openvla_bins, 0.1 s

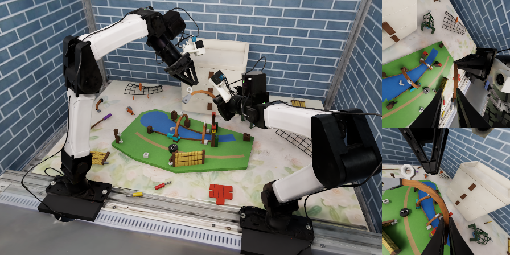R 88 -93 892, -52 -22 82, 70 -66 27, 8. L 4 -153 882, 63 70 34, 43 5 -90, 26. Camera 704, 0 -79 -62

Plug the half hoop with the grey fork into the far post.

128 128 128 128 128 128 0 129 130 128 127 128 129 71
